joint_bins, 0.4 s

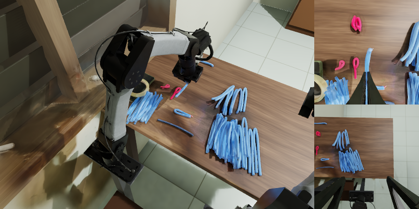R joints -12 76 97 -84 -7 -12, 270 -261 308, 48 2 -88, 2 -100 -1, 92. L joints -11 107 81 -47 -3 -14, 410 148 84, 30 0 -95, 5 -100 1, 5. Camera -191 -83 734, 52 33 -79, 54 -84 0

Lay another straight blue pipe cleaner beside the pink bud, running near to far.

128 128 128 128 128 128 255 124 165 180 113 129 123 0
